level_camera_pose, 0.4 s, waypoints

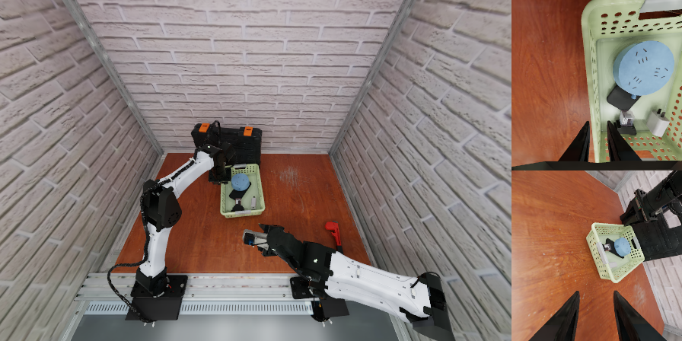R 20 633 212, -54 58 61, 26 -57 78, 43. L -163 681 465, -4 99 14, 100 3 7, 23. Camera 800, 1 78 63, 100 -1 0
R505658303446558561526443578043 L459670366496599514600503507023

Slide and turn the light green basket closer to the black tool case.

L458667365499599513600500510023
